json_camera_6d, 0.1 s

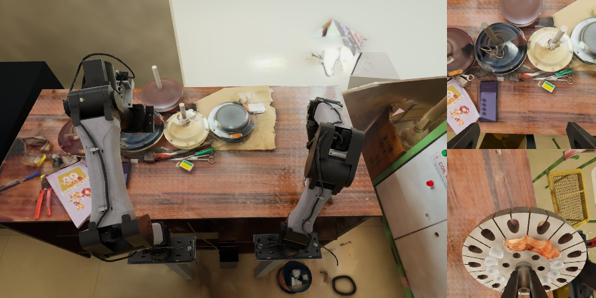R 334 88 878, 29 85 44, -18 50 -85, 13. L -245 -71 715, -2 4 100, 100 -3 2, 92. Camera 898, 0 -52 -86
{"right": {"position": [0.334, 0.088, 0.878], "rotation": [0.938, -0.170, -0.301, -0.182, 0.499, -0.848], "gripper": 0.013}, "left": {"position": [-0.245, -0.071, 0.715], "rotation": [-0.031, -0.999, 0.036, 0.999, -0.030, 0.024], "gripper": 0.092}}

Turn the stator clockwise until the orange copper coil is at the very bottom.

{"right": {"position": [0.328, 0.091, 0.859], "rotation": [0.959, -0.253, -0.126, 0.013, 0.485, -0.874], "gripper": 0.000}, "left": {"position": [-0.245, -0.071, 0.715], "rotation": [-0.031, -0.999, 0.035, 0.999, -0.030, 0.023], "gripper": 0.092}}
